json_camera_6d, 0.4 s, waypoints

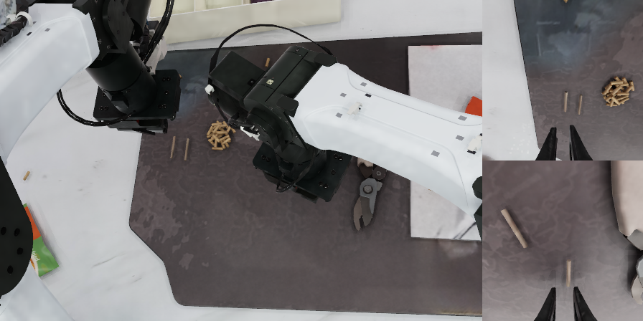R 86 30 734, 17 38 91, 85 41 -32, 20. L -115 -48 767, 19 39 90, 98 0 -20, 13. Camera 719, -18 -39 -90
{"right": {"position": [0.086, 0.030, 0.734], "rotation": [0.492, -0.832, 0.256, 0.855, 0.405, -0.325], "gripper": 0.020}, "left": {"position": [-0.115, -0.048, 0.767], "rotation": [0.075, -0.921, 0.382, 0.980, -0.004, -0.201], "gripper": 0.013}}

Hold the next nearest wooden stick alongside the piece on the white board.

{"right": {"position": [0.092, 0.040, 0.748], "rotation": [0.491, -0.832, 0.259, 0.853, 0.398, -0.338], "gripper": 0.020}, "left": {"position": [-0.115, -0.048, 0.767], "rotation": [0.070, -0.923, 0.378, 0.979, -0.008, -0.202], "gripper": 0.012}}
